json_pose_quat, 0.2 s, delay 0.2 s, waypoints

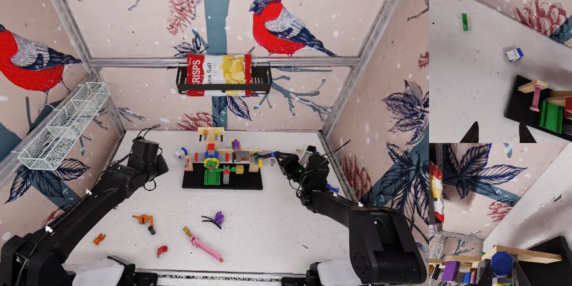R 416 -228 180, 88 44 -19, 1 -41 -91, 18. L 350 235 197, 73 4 -68, 31 -91 28, 38. Camera -120 -6 802, 70 4 -72, 3 -100 -2
{"right": {"position": [0.416, -0.228, 0.180], "rotation": [0.470, -0.722, 0.274, -0.428], "gripper": 0.018}, "left": {"position": [0.350, 0.235, 0.197], "rotation": [0.068, 0.894, 0.205, 0.393], "gripper": 0.038}}

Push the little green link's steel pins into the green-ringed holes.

{"right": {"rotation": [0.471, -0.722, 0.273, -0.428], "gripper": 0.005}, "left": {"position": [0.427, 0.321, 0.184], "rotation": [0.135, 0.799, 0.387, 0.440], "gripper": 0.039}}
